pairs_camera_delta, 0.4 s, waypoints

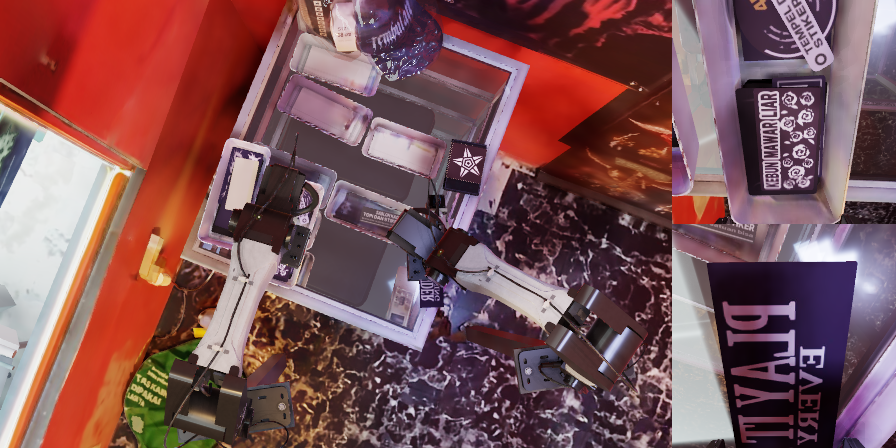R 175 71 1319, 0 10 100, 100 -2 0, 55. L -97 34 1234, 1 11 99, 95 30 -4, 50. Camera 1333, 0 -9 -100

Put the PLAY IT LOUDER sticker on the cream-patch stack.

R: position x=+2 y=+2 z=+3 rotation rx=-0.4 ry=+0.5 rz=-0.4 grip=-8 | L: position x=+0 y=+0 z=+0 grip=+1
